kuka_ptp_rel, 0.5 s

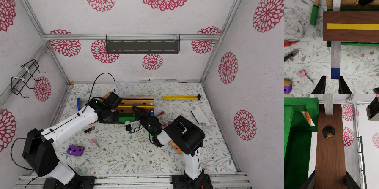R joints 39 113 36 75 0 -90, 370 -2 144, 78 63 0, 0 0 100, 44. L joints -36 93 77 -58 -11 -33, 303 123 152, 35 1 -94, -3 -100 -2, 24. Camera -117 -51 881, 64 0 -77, -1 -100 -1

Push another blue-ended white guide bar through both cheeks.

R: PTP_REL {A1 -0.04, A2 0.05, A3 0.02, A4 0.03, A5 0.21, A6 0.07}
R: GRIP(38.7)
L: PTP_REL {A1 -0.07, A2 0.06, A3 0.19, A4 0.01, A5 0.02, A6 -0.08}
L: GRIP(0.0)
